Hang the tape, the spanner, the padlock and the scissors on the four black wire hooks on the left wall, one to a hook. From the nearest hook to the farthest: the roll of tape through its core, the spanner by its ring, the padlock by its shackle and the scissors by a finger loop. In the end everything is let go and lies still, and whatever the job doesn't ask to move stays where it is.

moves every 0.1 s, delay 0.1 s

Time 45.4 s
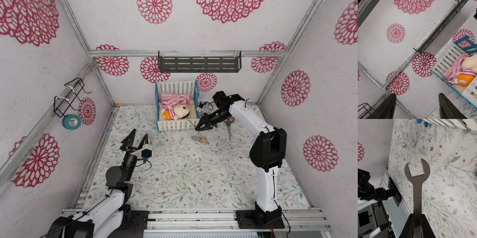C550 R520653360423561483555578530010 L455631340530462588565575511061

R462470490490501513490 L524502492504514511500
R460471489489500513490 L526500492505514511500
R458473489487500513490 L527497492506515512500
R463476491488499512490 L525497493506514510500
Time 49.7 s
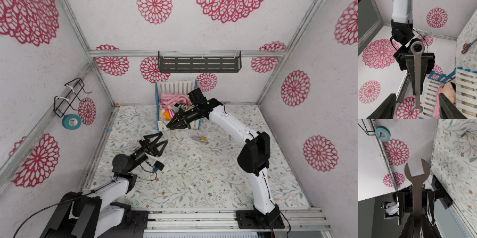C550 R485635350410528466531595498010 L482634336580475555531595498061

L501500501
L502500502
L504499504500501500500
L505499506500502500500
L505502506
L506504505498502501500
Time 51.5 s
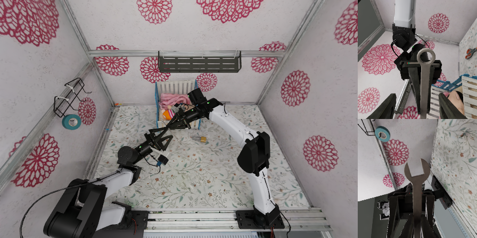C550 R485635351410528466531595498010 L488630340583473549532595499061

L507509510497498502500
L506510510497498502500
L504511509497498502500
L503510508497498502500
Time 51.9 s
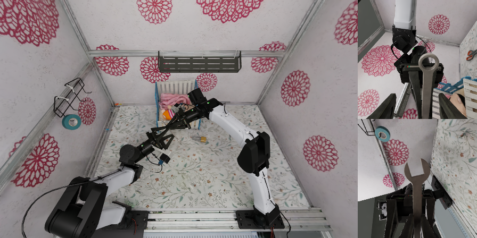C550 R485635351410528466531595498010 L490629341583473548532595499061

L503510507497498502500
L502510506497498502500
L502511506497498502500
L501511506497498502500
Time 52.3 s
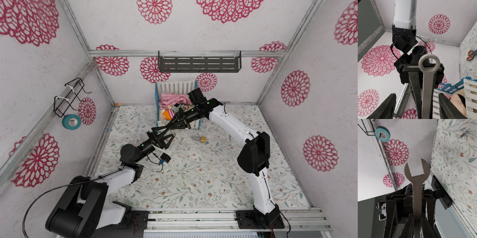C550 R485635351410528466531595498010 L490629341583472549532595499061

L501511506497498502500
L501509505498499502500
L501506503
L500502501
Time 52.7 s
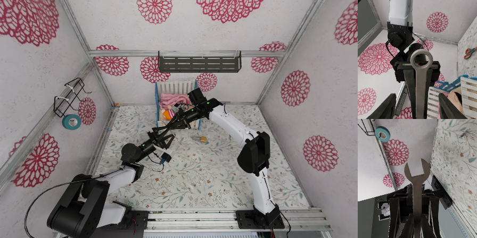C550 R485635351410528466531595498010 L490631343583475550531595497061

hold
hold
hold
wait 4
L500499499500500500460
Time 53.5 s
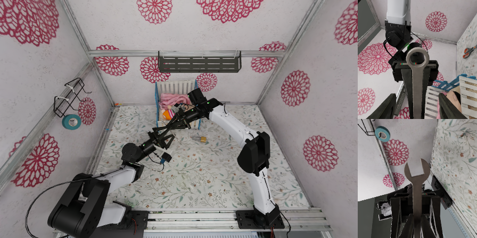C550 R485635351410528466531595498010 L491632343583476551530595497061

L500499499500500500460
L500499499500500500460
L500499499500500500479
L500499499500500500491
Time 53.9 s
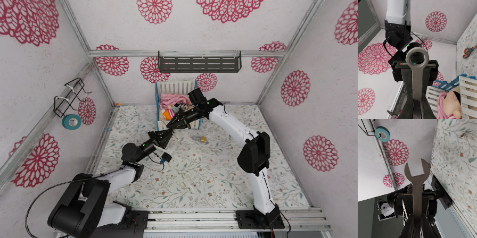C550 R485635351410529466531595498010 L491632343583476551530595497011

L500499499500500500490
L500499499500500500490
hold
hold
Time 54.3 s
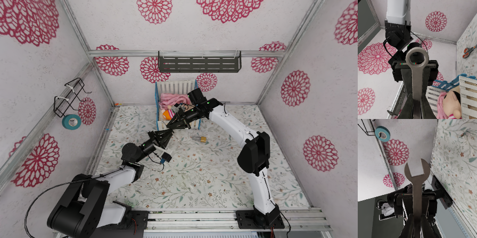C550 R485635350410528466531595498010 L490632343583476551530595496011

hold
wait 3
R501501501501500500540
R501501501501500500540
R501501500501500500534
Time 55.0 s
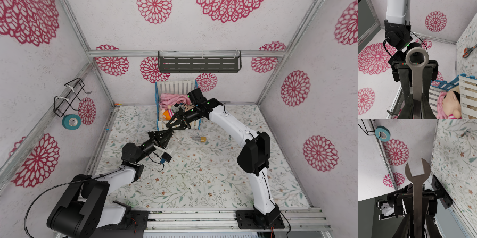C550 R485635350410528466531595498035 L490632343583476551530595496011

R501501500500500500507
hold
hold
hold
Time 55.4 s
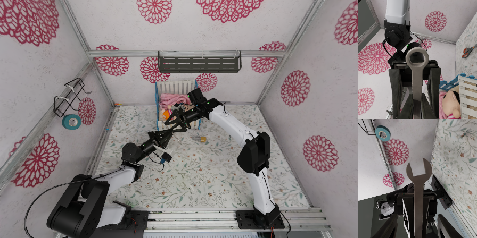C550 R485635350410528466530595499055 L490632343583476551530595496011

hold
R502500500
R503500501
R507499502 L497499499
R510498502 L495500497
R514497505501500500500 L489501497499498498490
R517499507502500499500 L485503496497496497490
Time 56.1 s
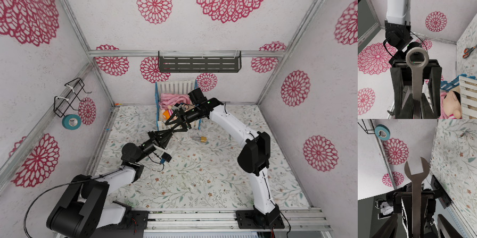C550 R486634350411529466531595500055 L490632343583476551530595496011

R519502507503500498500 L477505498494492495490
R520507507504499497500 L472505501492489493490
R522513506505499496500 L467505506489485490490
R523517507507499494500 L465506511486483488490
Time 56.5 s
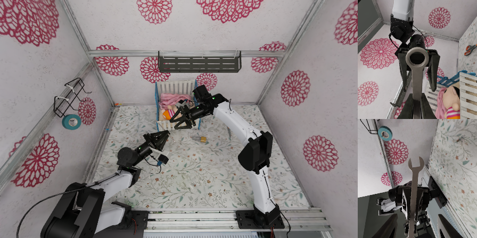C550 R492632353410531468530595506055 L485631341578474556534594496011

R523521506509499493500 L464507515484481486490
R521522507511499492500 L463509517483479485490
R520525506513499491500 L462512518482478484490
R519526506514499491500 L460514519482478484490
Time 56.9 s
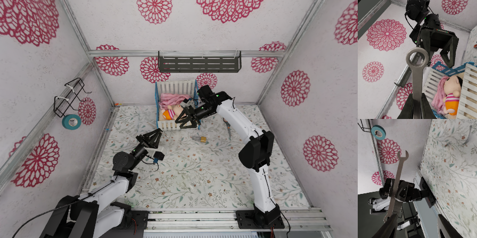C550 R498636355412538471535592517055 L476629342564470570547588495011

R519527505514498490510 L459515519483477483490
R520523505516498490510 L459515519483477483490
R520516505518497491505 L459516517484477483490
R521516504517496491500 L460515516485477483490
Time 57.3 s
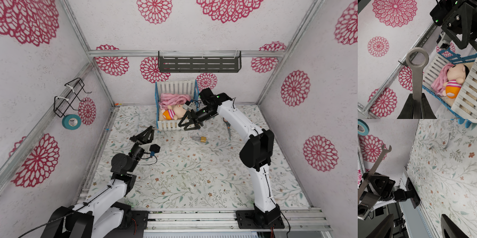C550 R503645358417549475542586529065 L466630346544471585561579496011

R521511504518496491500 L460514515487477483490
R522509504519495491500 L461514515488477483490
R522509503518495490500 L461511515490477483490
R522508504518494490500 L462506514492477483490
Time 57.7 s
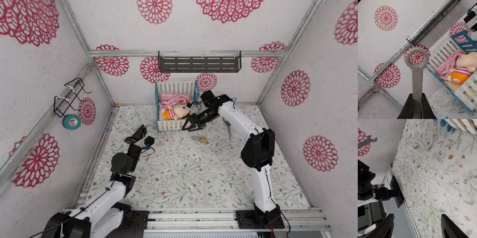C550 R507653359423560479548576543065 L455633350519476595572569503011

R522509504518493490500 L463502513494477482490
R523510504517493490500 L463500513496478482490
R523510503516493490500 L463502513496478483490
R522509504516492490500 L463504513496477483490
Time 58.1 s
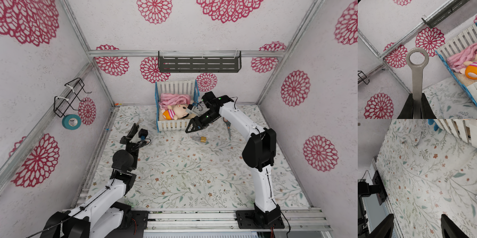C550 R512658361430570484551564558065 L445633352495480598580557516011

R522508505516492490500 L463503513497477484490
R522508506516491489500 L463502512498476484490
R522509505515491489500 L463503512499476484490
R522509505515491489500 L463503511500476485490
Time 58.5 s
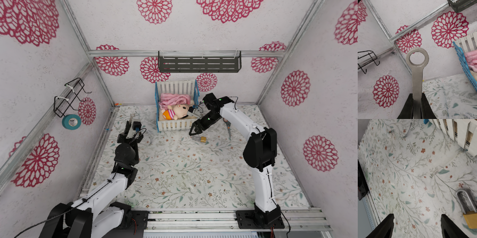C550 R517664362439578488550550570065 L435634355471484594583546533011

R522511504513491488500 L461503510501476485490
R523509505513491488500 L460504509502475486490
R522507506513490489500 L459504509503474486490
R523510505512490488500 L460504509503474486490
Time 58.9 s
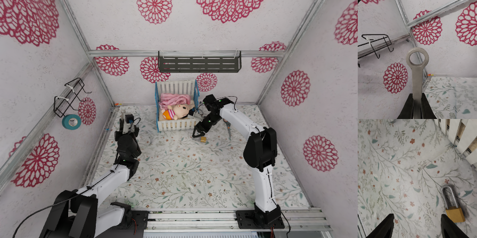C550 R521669364448585492547536580065 L426633358448488585578534552011

R523511505511489488500 L460504508504474487490
R522511505510489487500 L460504507505474488490
R522512505509489487500 L461507507505474489490
R523515504508489487500 L462508507504474490490
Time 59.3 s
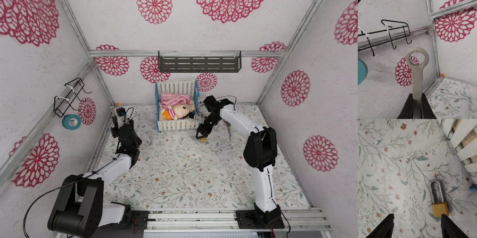C550 R526674365458591496540522589065 L416633361428491569566521572011

R523518504507488487500 L462508507505474491490
R523521503506488486500 L462507506505474492490
R522520504505489486500 L461509505505474493490
R521522503504490487500 L461509503505474494490
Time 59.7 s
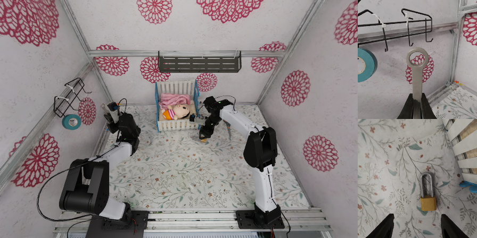C550 R531677367468595501531509595065 L405632364412494548547509588011

R517519501501493490500 L472510501502482496490
R515519499500495491500 L474510499501484497490
R514517499499496492500 L476510497500486497490
R513517498499496492500 L475510500500487498490
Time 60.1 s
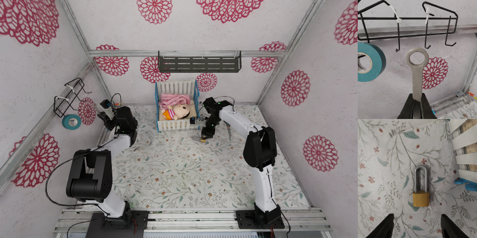C550 R533680368475597503523503597065 L398632365405496532532502595011

R512516498498497493500 L477511499498489498490
R511516497497498494500 L481512499497491499490
R510515496497499494500 L484511500497492499490
R510514496497499495500 L485510501497493499490
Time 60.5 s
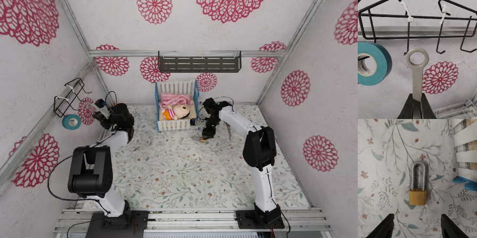C550 R535681369479598505519499598065 L392632364402496520521498598011

R509512495497500495500 L487510501496495499490
R508512495497500496500 L487510500496496499490
R508511495496500496500 L487511500495496499490
R508511495496500496500 L488510500495496499490
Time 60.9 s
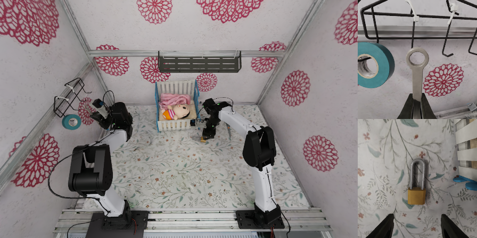C550 R536683369481598505517498599065 L389632363401497515516497599011

R507510495496501496500 L490510501495497500490
R507509496496501497500 L493510502495498500490
R506509496497501497500 L494511503495499500490
R506508496497502497500 L494511503495499500490
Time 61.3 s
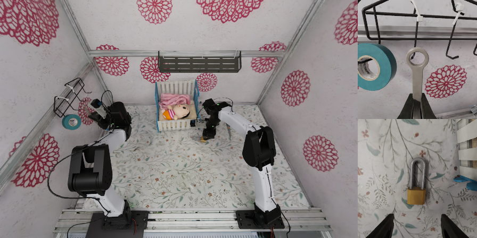C550 R536683369482598505516498599065 L388632363401497514514496599011

R506507496497502498500 L494511503495499500490
R505506496497501498500 L495509503496499500490
R504505495497501499500 L497505502
R502503496
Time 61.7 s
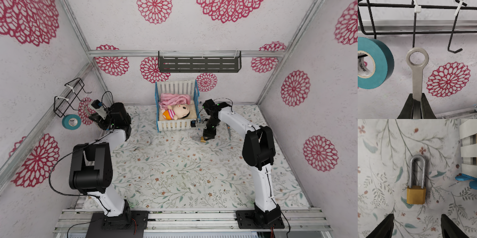C550 R537685369484599504516498599065 L387635363401498513513500599011

R500501497
L500498501
hold
hold
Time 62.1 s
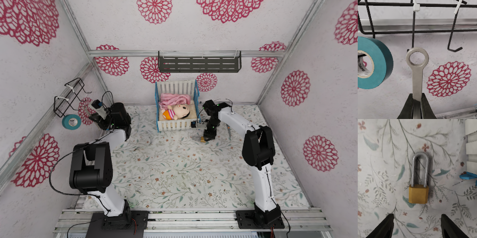C550 R538685368484599503516500599065 L387635363401498512512500599011

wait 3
R499500500 L499500499
R499501500 L497500498
R498504501 L495500497500498500490
R498506501 L494500496
